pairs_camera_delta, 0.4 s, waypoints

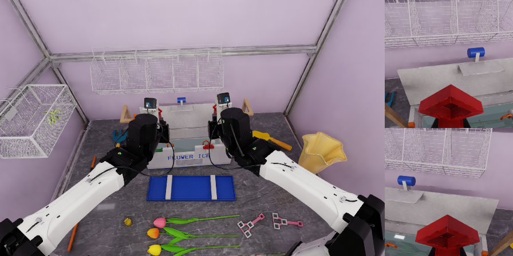R 85 -40 694, -21 -49 85, 97 -17 14, 15. L -117 -25 687, 8 -50 86, 100 6 -6, 15. Camera 809, -1 -67 -74

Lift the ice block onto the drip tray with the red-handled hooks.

R: position x=-22 y=-3 z=+34 rotation rx=-0.9 ry=+0.4 rz=+0.4 grip=-15 | L: position x=+15 y=-9 z=+33 rotation rx=-0.5 ry=-0.7 rz=-0.7 grip=-15
